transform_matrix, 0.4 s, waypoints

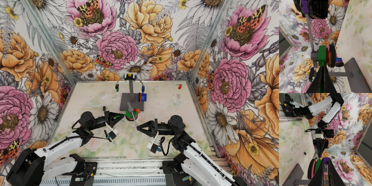R 132 -63 280, 7 100 -1, 3 1 100, 11. L 225 44 241, 31 -95 0, -2 -1 -100, 7. Camera -140 -58 887, 64 -1 -77, -1 -100 0
right matrix: -0.997 0.028 0.071 0.132 0.072 0.013 0.997 -0.063 0.027 1.000 -0.015 0.280; gripper: 0.011
left matrix: -0.950 -0.024 0.312 0.225 -0.312 -0.009 -0.950 0.044 0.026 -1.000 0.001 0.241; gripper: 0.007

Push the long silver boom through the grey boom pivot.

right matrix: -0.995 0.073 0.070 0.133 0.072 0.029 0.997 -0.063 0.071 0.997 -0.034 0.272; gripper: 0.000
left matrix: -0.947 0.024 0.319 0.226 -0.320 -0.035 -0.947 0.044 -0.011 -0.999 0.040 0.254; gripper: 0.000
